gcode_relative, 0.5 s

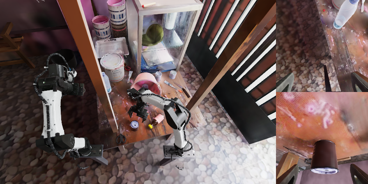R 202 -20 72, -34 18 -92, -38 -92 -4, 86. L 281 347 304, 48 -3 -88, -3 -100 1, 93. Camera -172 -15 973, 56 -1 -83, 1 -100 2

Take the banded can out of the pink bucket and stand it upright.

T1 G91 G1 X42.5 Y-17.3 Z-0.9 A-3.3 B-18.6 C4.1 S75.4
T2 G91 G1 X0.0 Y0.0 Z0.0 A0.0 B0.0 C0.0 S93.8
